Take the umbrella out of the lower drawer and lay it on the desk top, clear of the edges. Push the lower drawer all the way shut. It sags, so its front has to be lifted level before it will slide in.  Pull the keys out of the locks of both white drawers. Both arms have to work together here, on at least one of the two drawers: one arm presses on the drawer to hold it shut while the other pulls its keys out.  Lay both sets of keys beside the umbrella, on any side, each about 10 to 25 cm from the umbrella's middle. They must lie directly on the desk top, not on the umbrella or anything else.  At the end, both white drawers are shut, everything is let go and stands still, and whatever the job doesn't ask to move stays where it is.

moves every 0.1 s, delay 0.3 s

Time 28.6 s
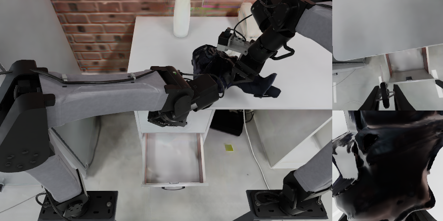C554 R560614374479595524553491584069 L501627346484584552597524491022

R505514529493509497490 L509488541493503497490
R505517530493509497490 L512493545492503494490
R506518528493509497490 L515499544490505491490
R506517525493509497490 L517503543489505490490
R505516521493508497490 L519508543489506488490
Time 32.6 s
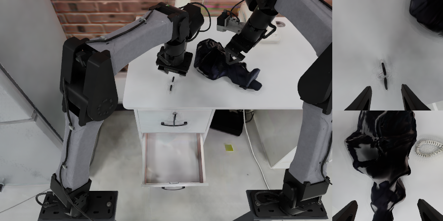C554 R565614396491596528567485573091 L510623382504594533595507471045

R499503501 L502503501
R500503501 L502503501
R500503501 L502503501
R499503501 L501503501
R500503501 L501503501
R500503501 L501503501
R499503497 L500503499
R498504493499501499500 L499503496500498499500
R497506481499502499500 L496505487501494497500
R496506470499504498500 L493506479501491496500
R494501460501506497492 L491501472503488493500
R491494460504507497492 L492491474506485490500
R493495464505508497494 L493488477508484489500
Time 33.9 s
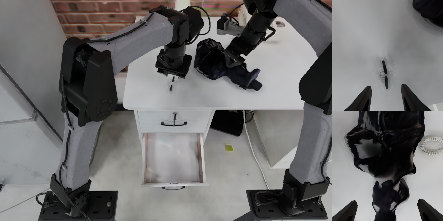C554 R565618391492597522567489573091 L508628378501595530596508474045

R496499465505509496492 L493492477507483489492
R498504465504510495493 L492498476506483489492
R497506462503510494500 L490503474506482490500
R499503473504509495500 L492501482506485491500
R500506473504508495493 L493503484506485490500
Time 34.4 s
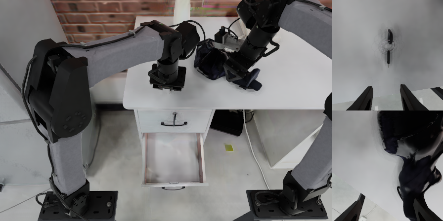C554 R561618373494597521569488571077 L504628365503594533599501489038

R501511472505507495493 L493507484506484489500
R500516464504506494500 L490513478506483488500
R500510476505505495500 L494507485505487490500
R501512480506504495493 L496509489506487489493
R501518480507504495493 L497514491507486487493
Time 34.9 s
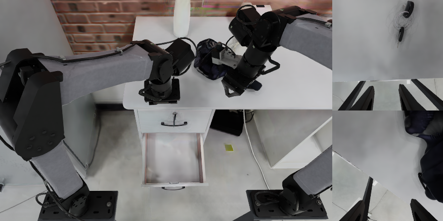C554 R558622358499598520571486569070 L500633354504593536600494506038

R500526472507502494500 L492523484506484487500
R501518481507502496500 L495516489506487489500
R501519486508501496492 L498514495507487487500
R500523488509500496492 L499517496508487486500
R499532480509498495500 L495526491507486486500
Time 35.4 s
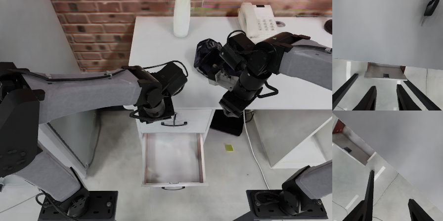C554 R556629345503598521568483571064 L496641346507592538597485520031

R500525485508499496500 L497519493506488488500
R500524488510499497493 L499518495507488486494
R499525489511499497493 L500518495508487485494
R498531482510497496500 L496524491508486485500
R499524487509498496500 L498518494507488487500
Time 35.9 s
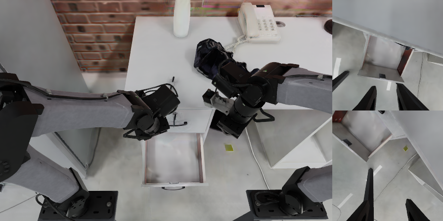C554 R555639336505597524563479574053 L494651341511590542591474531029

R499524489510499497492 L499516499508487486500
R498526489511499498492 L500515503508486484500
R499532483511497497500 L496521501508485484500
R500525488510499498500 L496518501506487488500
R498526491511499498492 L496517505506488488492
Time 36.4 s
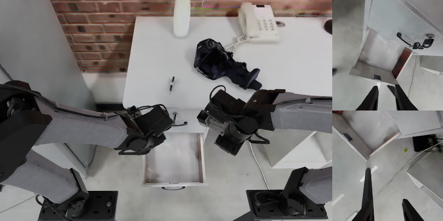C554 R552651327506596528555474579042 L492661337516586548583462541026

R497530492511499497492 L497515510507487487492
R497538486511496495500 L494518512507486486495
R500530491510498496500 L493514511506488489500
R497529494512498498492 L494509518507487488495
R494530496513497499492 L494506525509486487495
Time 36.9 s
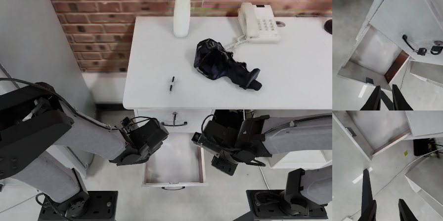C554 R550663318507594533545468583035 L490670336518582554572451550018

R494538491514495497495 L490509529508485487500
R498529495512497498500 L490507522507488489500
R495528498514497500492 L491502525508488488500
R492529500515496501492 L493501527508488487500
R492536496515493498494 L489505531508486487500
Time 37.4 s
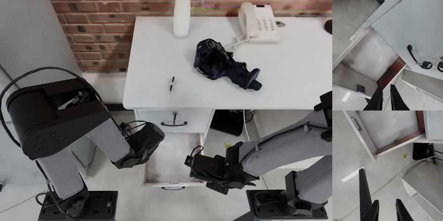C554 R547677310508592539533461586026 L489676343519578560559442556013

R495527499514495499500 L491503525507489489500
R489525501514495501491 L496499526508490488495
R481526501515494503492 L500495529509490487495
R479533499516492502500 L498498532508489487500
R486525500514493502500 L497497526507491489500
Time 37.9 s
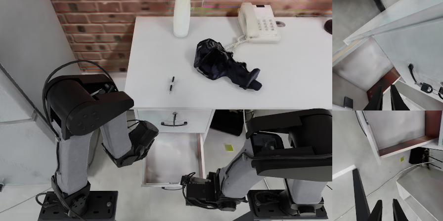C554 R545690306508588547522453585013 L486680350517573566545434560010

R487524503514494502500 L497497522506492490500
R486526506514494502500 L497497519506493491500
R485534505515493500500 L496499520506493491500
R492524506514495500500 L496499515505494492500
R492523508514495500495 L496497512504495494495
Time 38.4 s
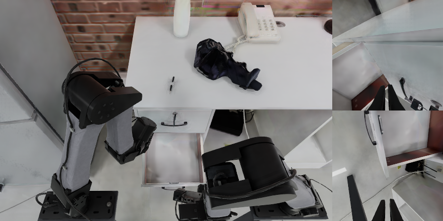C554 R537704303503584554512446583009 L486681359517567572532427560006

R492525511514495500495 L497495510504496494495
R491533512515494499500 L497496510504496495500
R497524512514494498500 L495498508503496496500
R496522513514494498500 L495499505502497497500
R494524516514494498500 L495497504502497497500
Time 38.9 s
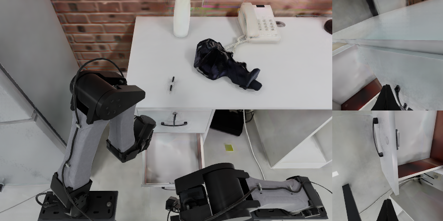C554 R532717302500580560507440580000 L486682362517565574526424560000

R492532517515494498500 L495497504502498497500
R498524517514495497500 L495497504502498497500
R500524518514495497500 L495497504502498498500
R498525519515495497500 L496499502
R495532520515495497500 L497500499
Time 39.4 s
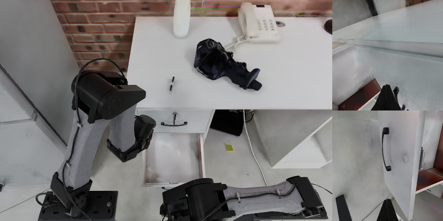C554 R525733304496575566502434575000 L486682363517564575524423560000

R501524519514497497500 L498501498
R503523521514497496500 L498501498
R503522521514497496500 L497502497
R502525521514497496500 L497503496
R507519519514498496500 L498502497
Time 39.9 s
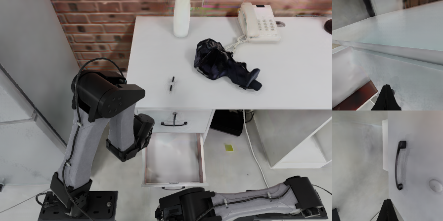C554 R519746306492571570498429571000 L485681365517562577522422558000

R509514518513499496500 L500501498
R510510517512499496500
R511508516512499496500
R514506516512500495500
R516505515511500495500
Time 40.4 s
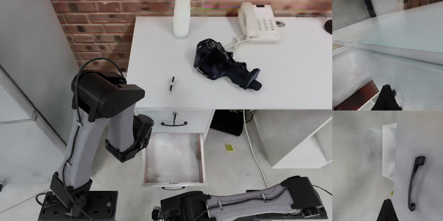C554 R514756308489567574495425567000 L484681364516562576522422559000

R517504515511500495500
R518504515510501494500
R518504515510501495500
R518504515510501495500
R520501514510501494500
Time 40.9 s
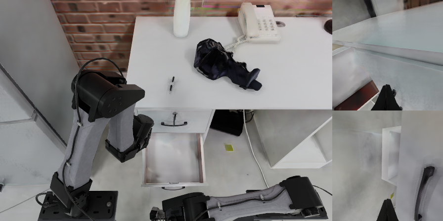C554 R512760310487564575495424564000 L484681364516562576522422559000

R521499513510501494500
R521497512509501494500
R521497512509501495500
R521497512509501495500
R521497512509502495500
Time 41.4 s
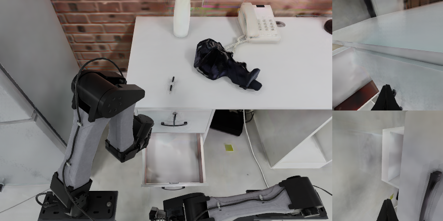C554 R511762310487564576494423564000 L484681364516562576522422559000

R519497511508502495500
R515497509506501496500
R508497505504501498500
R503497502
R503499501
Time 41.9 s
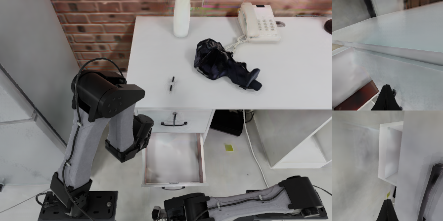C554 R516762313490560580491420559000 L484681364516562576522422559000

R502500500
R502500499
hold
hold
hold
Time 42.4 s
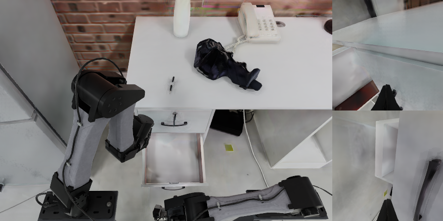C554 R516761313491558581491418557000 L484682364516563576522422559000

hold
R498500499
R498500499
R498500499
R498500502
R498500505500502501500
R498500514500504501500
R498500522500507501500
R496499527500508501500
R493499528500507501500
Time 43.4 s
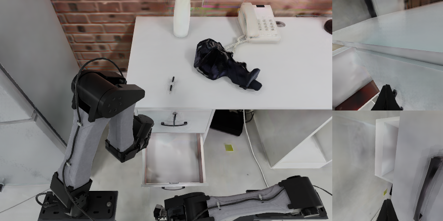C554 R518761314492558581491418557000 L484682364516563576522422559000

R491499521500505501500
R491499515
R490495509500501500500
R491492508501501500500
R491484509504501501500
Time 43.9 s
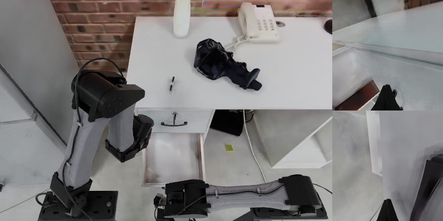C554 R519761324501558582499418558000 L484682364516563576522422559000

R491477511507501501500
R490467512509502501500
R488458513511502501500
R488452513513503502500
R487449513514503503500
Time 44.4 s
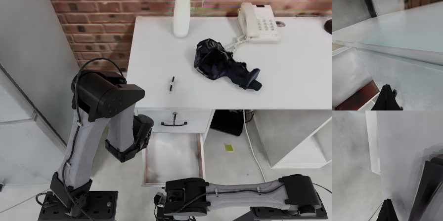C554 R520760324502558581497419558000 L484682364516563576522422559000

R486448513514503503500
R486448513514503504500
R485448513514503504500
R485447514515503504500
R484447515515503504500
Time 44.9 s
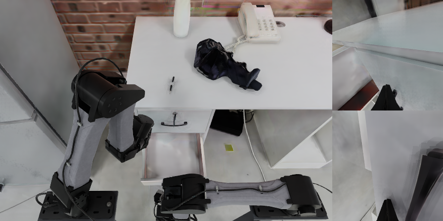C554 R521750325504555583496417555000 L484682364516563576522422559000

R484447516515503504500
R487450516513503504500
R490454515511502504500
R490460519511504504500
R488461526514505505500
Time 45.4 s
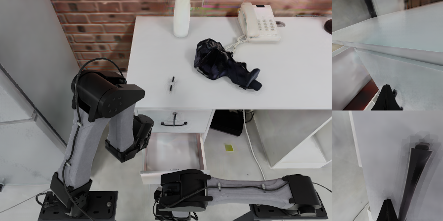C554 R521740326506551586495414551000 L484682364516563576522422559000

R486462533515507506500
R485462539515509506500
R484461545516511507500
R485461550516513508500
R485459556517515509500
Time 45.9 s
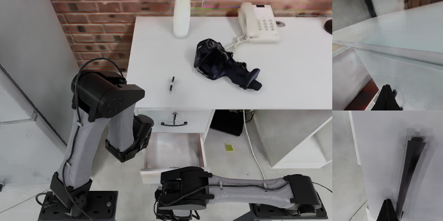C554 R522739325506554584493416554000 L484682364516563576522422559000

R484456559520515509500
R482455554521513508500
R500500500500500500500
R500500500
hold
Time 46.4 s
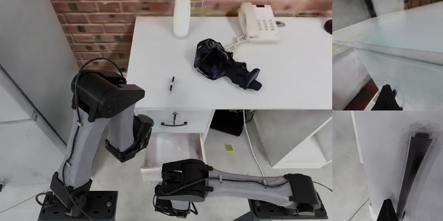C554 R523740329510558581495419559000 L484682364516563576522422559000

R498498502
R497498501
R487496501504499506500
R477494502507499510500
R474489505510500513500
R473485508513502515500
R470480511515503517500
R466476513517504519500
R455469515517504522500
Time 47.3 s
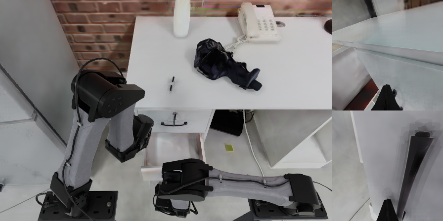C554 R523740329510557581496418558000 L484682364516563576522422559000

R444461516518503526500
R441459516518503526500
R442460516517503525500
R442460516517503525500
R442460516517502525500
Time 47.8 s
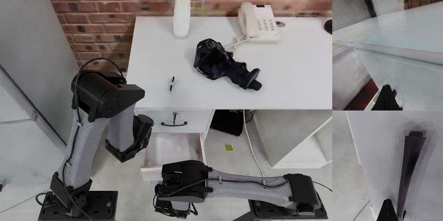C554 R523740329510555583499417556000 L484682364516563576522422559000

R442460516517502525500
R442460516517502525500
R442460516517502525500
R442460516517502525500
R442460516517502525500
R442460516517502525500
R442460516517502525500
R442460516517502525500
R442460516517502525500
R442460516517502525500
R500500500500500500500
hold
R498499500
R496498501
R496498501
R495499500
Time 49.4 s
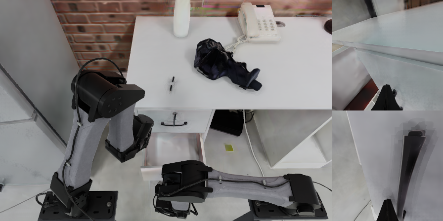C554 R523740329510556582500417556000 L484682364516563576522422559000

R493499498
R485500498502498502500
R478500497503497503500
R478500497503497503500
R478500497503496503500
R480499499504496502500
R477497501504496503500
R474496501505495504500
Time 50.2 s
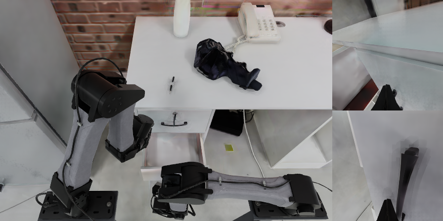C554 R520741328508556583500417556000 L484682364516563576522422559000

R471494502505495505500
R472493502505496505500
R469492502505496507500
R467492502505496507500
R467492502505497508500
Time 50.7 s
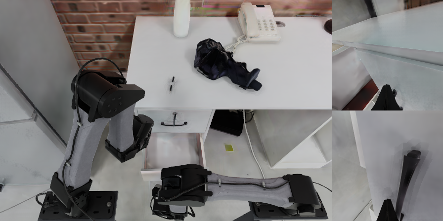C554 R519742328507555583495417556000 L484682364516563576522422559000

R469492503505497508500
R473492503505498508500
R477492504505498507500
R477492504505498508500
R476492504505498508500
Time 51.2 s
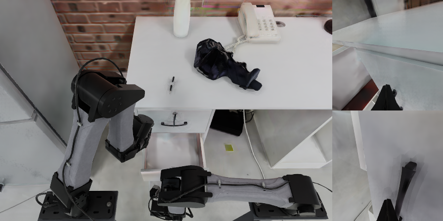C554 R517742327506555583494417555000 L484682364516563576522422559000

R478492503505499508500
R481493503504499507500
R489495502502500505500
R497498501
hold
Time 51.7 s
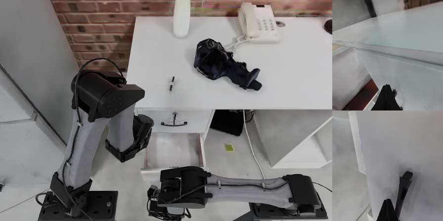C554 R512741328502553585497415553000 L484682364516563576522422559000

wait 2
R502490509505503499500
R502480518510505500500
R506477522511506499500
R509476525511507498500
R512476528510508497500
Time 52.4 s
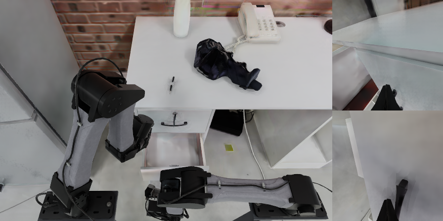C554 R510740329500550587499413550000 L484682364516563576522422559000

R515474532510509497500
R517471537511511496500
R518468539511512495500
R519464544511513494500
R520460547511514494500
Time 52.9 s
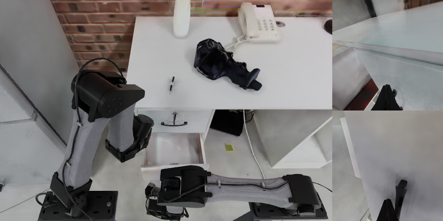C554 R511739330501548587500413548000 L484682364516563576522422559000

R519460548511514495500
R519462548512515496500
R518465550512515496500
R518467551513516497500
R515466552513516498500
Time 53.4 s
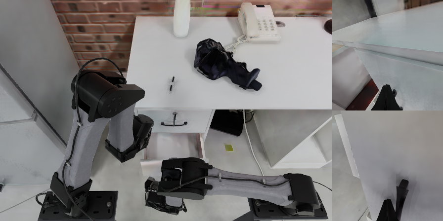C554 R511736336505550586501413550000 L484682364516563576522422559000

R513466553514517499500
R512466554514516500500
R513466554514517500500
R513466556514517501500
R511466557514517502500
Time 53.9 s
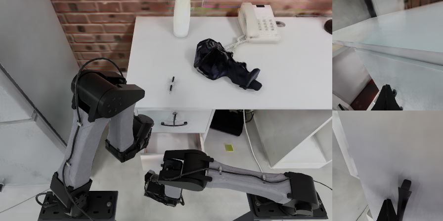C554 R511736342509551586502414551000 L484682364516563576522422559000

R511466556514516502500
R510467557514516503500
R510467559514516504500
R510467562515517505500
R509468564516518506500
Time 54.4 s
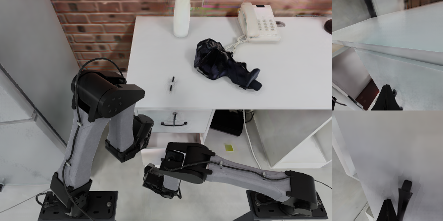C554 R511736349514551585502414551000 L484682364516563576522422559000

R508469566517518507500
R508469568517518509500
R508467565517518510500
R500500500500500500500
R500500500500500500500
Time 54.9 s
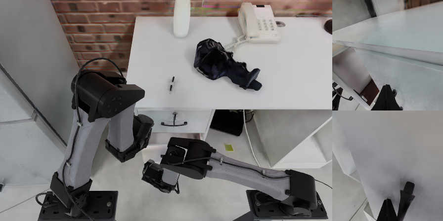C554 R512737354518552584499415553000 L484682364516563576522422559000

R502498495
R502496497
R503494499503502500500
R504493501504502500500
R504492502504503500500
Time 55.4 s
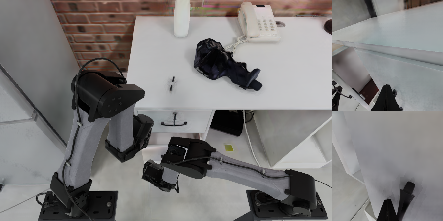C554 R511739353517555582499417556000 L484682364516563576522422559000

R504492502505503500500
R504492502505503500500
R504492502504503500500
R504492503504503500500
R504492503504502500500
R503493503503502499500
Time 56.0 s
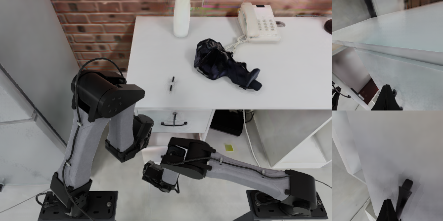C554 R511739352517555582499417556000 L484682364516563576522422559000

R502493504503501499500
R501494504
R501495504
R506499504503504502500
R511503504504507506500
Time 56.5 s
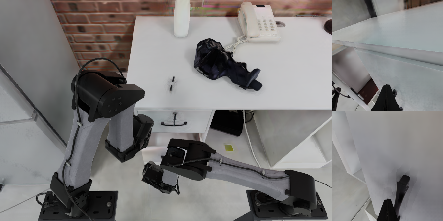C554 R512738352517554582500416555000 L484682364516563576522422559000

R513502506504508506500
R514501509504507505500
R516485516507508502500
R518469524510509501500
R518462528512510500500
R514459533513511501500
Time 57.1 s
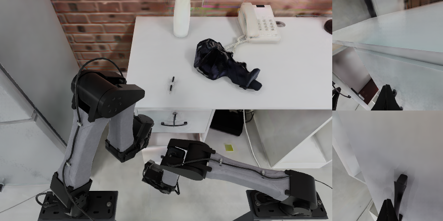C554 R512738352517553583507415553000 L484682364516563576522422559000

R511464537514512502500
R510469540513512503500
R509475542511512504500
R509476546510512504500
R508479550509512504500
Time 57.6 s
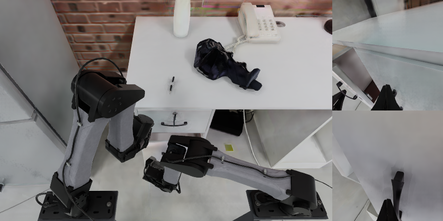C554 R513732354519548586508412547000 L484682364516563576522422559000

R507482552508512504500
R506485554507512505500
R506487556507512506500
R508492552505511506500
R508496550505510506500
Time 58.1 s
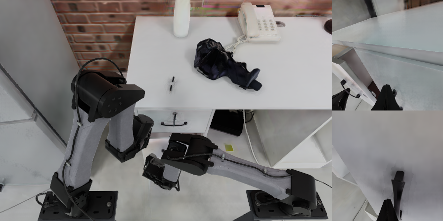C554 R513729359522544587510410543000 L484682364516563576522422559000

R500500500500500500500
R500500500500500500500
R501502494
R498502498
R497502500
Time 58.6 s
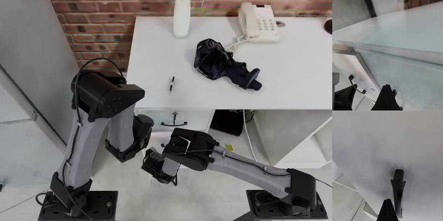C554 R515727362526540588509409539000 L484682364516563576522422559000

R497502500
R497504499498499502500
R497506498497499502500
R496511495495498503500
R496516492493497503500
R496523489491496503500
R496528486489495503500
R496533483488495503500
